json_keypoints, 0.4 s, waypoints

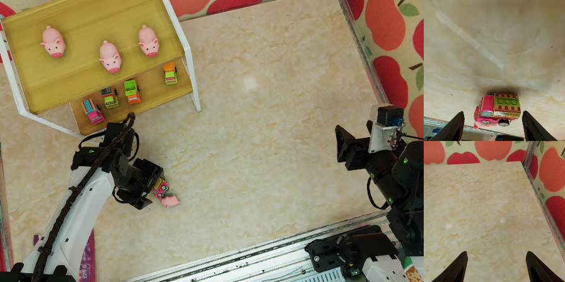R 280 -346 182, 81 -13 -57, -15 -99 1, 70. L 286 143 37, -28 -26 -93, 73 -69 -3, 67. Camera 235 -2 769, 18 -5 -98, -27 -96 0
{"right": {"points": [182.6, -330.4, 250.9, 286.3, -301.3, 181.6, 273.0, -390.1, 182.5]}, "left": {"points": [319.1, 173.8, 148.3, 317.4, 113.0, 36.1, 254.1, 172.5, 38.5]}}

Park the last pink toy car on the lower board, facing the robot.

{"right": {"points": [182.6, -330.5, 250.8, 286.4, -301.6, 181.5, 273.1, -390.2, 182.5]}, "left": {"points": [317.3, 167.7, 133.9, 318.7, 105.7, 22.2, 255.0, 165.6, 22.4]}}
